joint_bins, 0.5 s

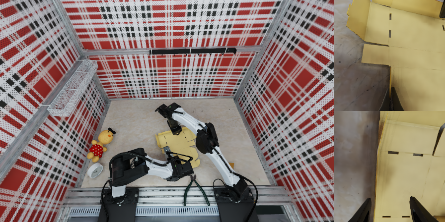R joints 41 147 140 -86 10 109, 379 -14 68, 8 -17 -98, -93 -37 -1, 55. L joints -76 108 52 -22 -48 -91, 203 22 29, 75 6 -66, 26 -94 21, 2. Camera -123 35 884, 64 1 -77, 0 -100 -2

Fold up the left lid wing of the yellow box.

131 56 9 191 135 55 150 128 128 128 128 128 128 0
